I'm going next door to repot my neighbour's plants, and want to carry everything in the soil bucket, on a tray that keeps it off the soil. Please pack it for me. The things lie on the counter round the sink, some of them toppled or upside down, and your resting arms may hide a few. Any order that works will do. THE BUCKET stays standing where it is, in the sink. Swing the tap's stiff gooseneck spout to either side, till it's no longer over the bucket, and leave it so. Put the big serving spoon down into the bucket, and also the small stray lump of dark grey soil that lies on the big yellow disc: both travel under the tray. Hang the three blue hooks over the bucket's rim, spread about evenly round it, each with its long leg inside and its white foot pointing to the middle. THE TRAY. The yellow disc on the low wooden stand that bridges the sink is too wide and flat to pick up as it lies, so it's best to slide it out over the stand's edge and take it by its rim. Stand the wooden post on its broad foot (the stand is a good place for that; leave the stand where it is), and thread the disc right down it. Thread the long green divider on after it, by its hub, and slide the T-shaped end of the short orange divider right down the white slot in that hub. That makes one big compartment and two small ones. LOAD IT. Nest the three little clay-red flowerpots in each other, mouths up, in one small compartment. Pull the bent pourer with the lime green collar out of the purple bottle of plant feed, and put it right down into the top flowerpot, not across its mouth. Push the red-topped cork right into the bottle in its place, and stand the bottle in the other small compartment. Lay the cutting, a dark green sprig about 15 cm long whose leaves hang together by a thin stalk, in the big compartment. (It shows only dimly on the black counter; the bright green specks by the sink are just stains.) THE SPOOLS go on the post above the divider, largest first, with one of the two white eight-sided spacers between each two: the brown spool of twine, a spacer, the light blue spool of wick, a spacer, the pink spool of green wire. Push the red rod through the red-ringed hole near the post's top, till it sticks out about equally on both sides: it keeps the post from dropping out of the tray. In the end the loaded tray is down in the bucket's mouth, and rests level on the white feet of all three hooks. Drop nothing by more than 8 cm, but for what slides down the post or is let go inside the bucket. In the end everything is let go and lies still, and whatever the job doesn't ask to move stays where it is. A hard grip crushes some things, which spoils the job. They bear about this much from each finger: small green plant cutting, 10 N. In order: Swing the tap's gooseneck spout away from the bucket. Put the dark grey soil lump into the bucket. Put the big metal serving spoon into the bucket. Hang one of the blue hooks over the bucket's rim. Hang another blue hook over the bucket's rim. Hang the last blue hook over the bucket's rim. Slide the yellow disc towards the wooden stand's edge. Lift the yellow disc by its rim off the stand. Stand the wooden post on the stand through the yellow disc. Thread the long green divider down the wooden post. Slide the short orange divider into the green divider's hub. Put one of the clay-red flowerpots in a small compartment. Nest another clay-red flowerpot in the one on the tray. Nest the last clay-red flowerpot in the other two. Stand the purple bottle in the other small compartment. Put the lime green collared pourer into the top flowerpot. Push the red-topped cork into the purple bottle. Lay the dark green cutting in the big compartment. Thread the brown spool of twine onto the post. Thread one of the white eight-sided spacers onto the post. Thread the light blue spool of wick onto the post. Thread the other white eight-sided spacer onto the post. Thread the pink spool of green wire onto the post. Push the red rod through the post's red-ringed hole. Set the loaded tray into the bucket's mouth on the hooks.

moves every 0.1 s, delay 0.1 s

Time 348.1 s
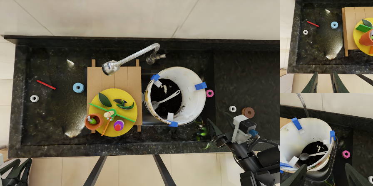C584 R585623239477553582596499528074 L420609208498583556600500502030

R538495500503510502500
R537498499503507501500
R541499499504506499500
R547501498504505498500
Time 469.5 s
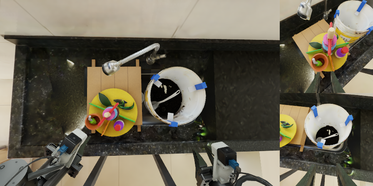C584 R551605216487576563598500519040 L462607225539574555583497445022

R476497507 L470503487496488502500
R475497507502500501500 L469503487496487502500
R470495509504498501500 L465504485496486501500
R462492510505496502500 L460505481496484501500
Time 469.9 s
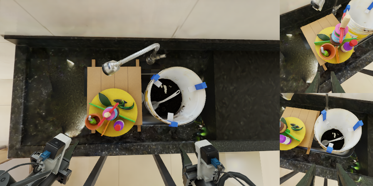C584 R540605219483574565597501524040 L453608221531576557590497456022

R461491510505496502500 L459501482497483502500
R461490510505497502500 L460499483497483502500
R461490510505497502500 L460497484497483502500
R461490510505497502500 L459500483496483502500
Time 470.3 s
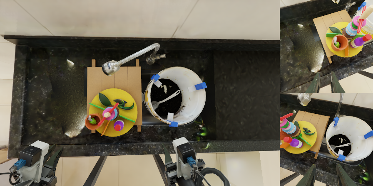C584 R526603222476571566595502532040 L441608216519578559596497472022

R461490510505497501500 L459501482496483502500
R461490510505497501500 L460502481496483502500
R461491510505497502500 L462502482496484502500
R461491510505497502500 L463504483496485502500
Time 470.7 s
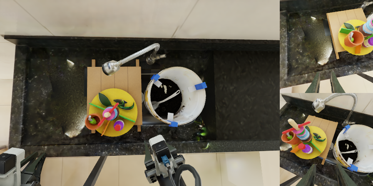C584 R512601225470568567592501539040 L429607211508580559599499489022

R461491510505496502500 L464506484495486502500
R459490510505496502500 L475505488496490501500
R459490510505496501500 L486503492497494501500
R460491509505496501500 L493502495498497500500
